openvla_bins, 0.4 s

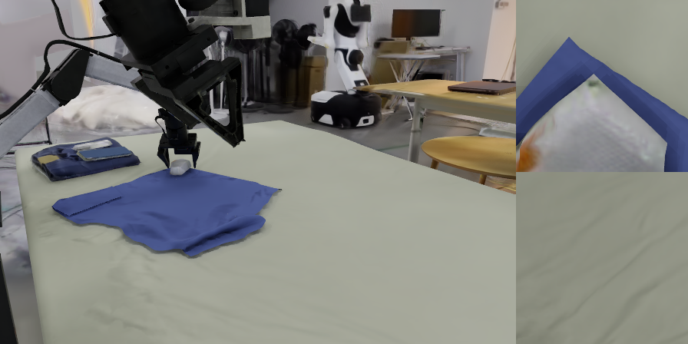R -50 -49 438, 43 75 51, 52 26 -81, 92. L -228 -24 1298, 1 76 65, 100 -1 0, 73. Camera 402, 0 -95 -30

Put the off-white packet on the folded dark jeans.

128 128 128 128 128 128 255 128 128 129 127 127 128 171
